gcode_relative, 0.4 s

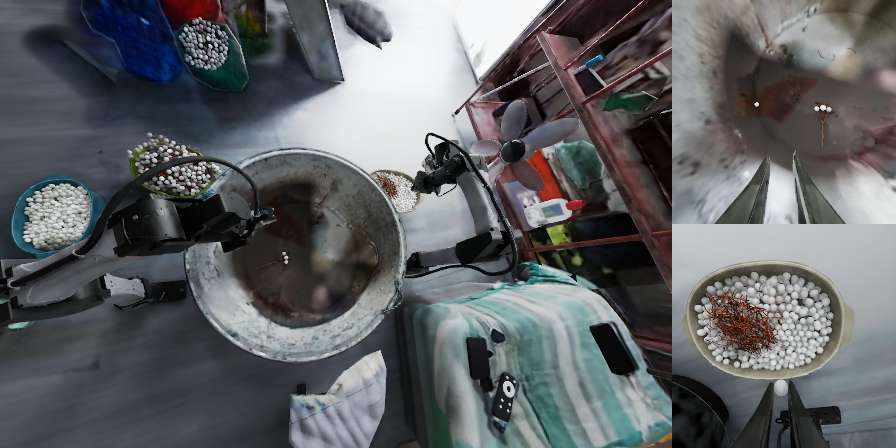R 304 -489 177, 14 4 -99, -27 -96 -8, 12. L 147 119 283, 21 -37 -91, -95 -28 -11, 22. Camera 0 0 850, 24 -21 -95, -10 -98 19

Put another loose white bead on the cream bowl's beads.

T1 G91 G1 X7.7 Y-25.8 Z-47.3 A-0.7 B5.1 C-7.0 S6.3
T2 G91 G1 X-29.8 Y-12.4 Z-45.3 A5.4 B5.9 C0.0 S22.5
